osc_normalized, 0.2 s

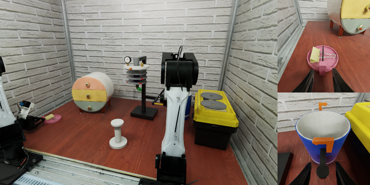R 473 -310 126, 88 -20 -42, -22 -98 0, 45. L 239 438 41, 96 -14 -25, -13 -99 5, 35. Camera -350 -300 462, 92 24 -32, 25 -97 0

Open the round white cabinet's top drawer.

[0.000, 0.000, 0.000, 0.000, 0.000, 0.000, 0.03, 0.020, 0.011, 0.113, 0.044, 0.008, 0.025, 0.21]
